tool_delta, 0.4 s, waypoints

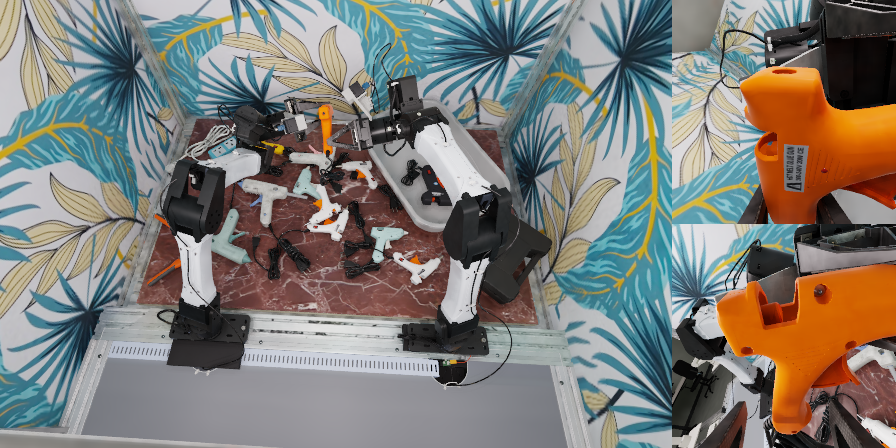R -6 623 560, -97 22 -7, 12 73 67, 57. L -23 612 645, 96 -25 11, 26 76 -60, 29. Camera 951, 0 88 48, 100 0 0

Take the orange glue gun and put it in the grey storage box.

R508501512500499497499 L500500500500500500471
